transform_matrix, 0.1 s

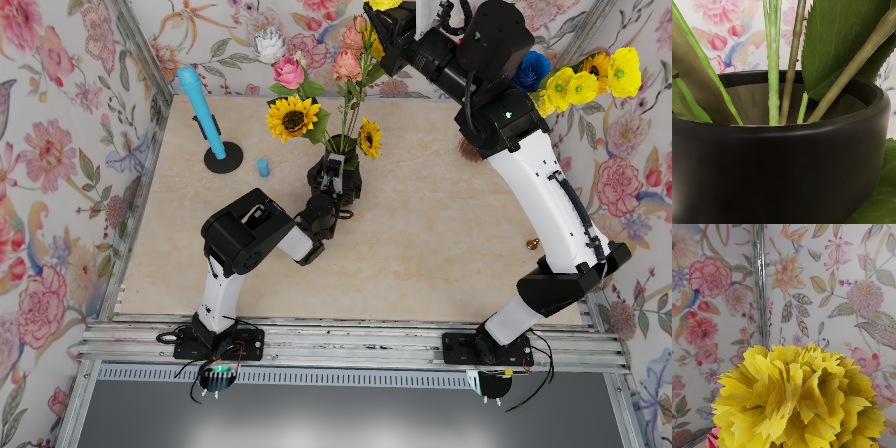R 370 -1 567, 66 73 16, 74 -67 0, 2. L 409 38 144, 97 -21 7, -21 -98 -1, 83. Camera -157 45 907, 46 0 -89, 2 -100 1
right matrix: -0.106 0.743 0.660 0.370 -0.117 -0.669 0.734 -0.001 0.987 0.001 0.158 0.567; gripper: 0.002
left matrix: -0.074 -0.211 0.975 0.409 0.005 -0.978 -0.211 0.038 0.997 -0.010 0.073 0.144; gripper: 0.083

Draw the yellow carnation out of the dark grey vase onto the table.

right matrix: -0.110 0.749 0.653 0.368 -0.132 -0.662 0.737 -0.005 0.985 -0.005 0.172 0.571; gripper: 0.000
left gripper: 0.042
